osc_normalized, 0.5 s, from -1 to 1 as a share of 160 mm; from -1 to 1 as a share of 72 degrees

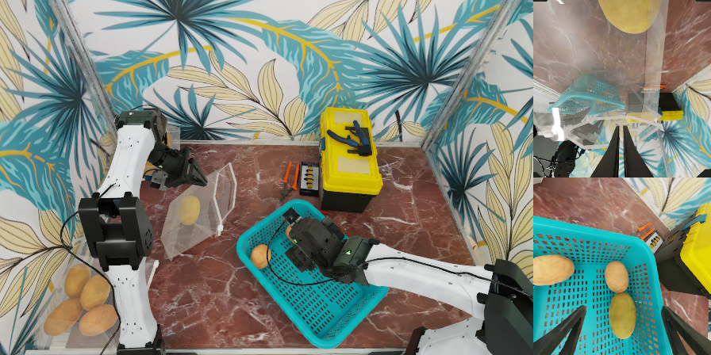R 279 -67 137, 70 10 -71, 52 -75 41, 92. L 405 216 207, 2 -63 -78, 100 -2 4, 4. Camera -118 68 875, 63 -3 -78, -1 -100 3

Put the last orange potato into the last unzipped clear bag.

[0.145, 0.044, -0.321, 0.000, -0.001, 0.001, -0.59, 0.000, 0.000, 0.000, 0.000, 0.000, 0.000, 1.00]
